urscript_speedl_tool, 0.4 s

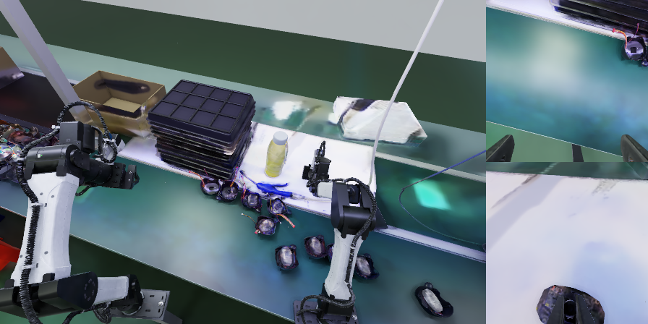R 357 815 668, 16 51 85, 98 -1 -18, 10. L -353 552 396, 4 88 47, 100 0 -7, 94. Camera 844, 2 76 65, 100 -3 0

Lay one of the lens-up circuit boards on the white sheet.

speedl(in_tool([0.000, 0.000, 0.001, 0.00, 0.00, 0.00]), a=5) # right
rq_move(255) # right
speedl(in_tool([0.000, 0.000, 0.000, 0.00, 0.00, 0.00]), a=5) # left
rq_move(0) # left
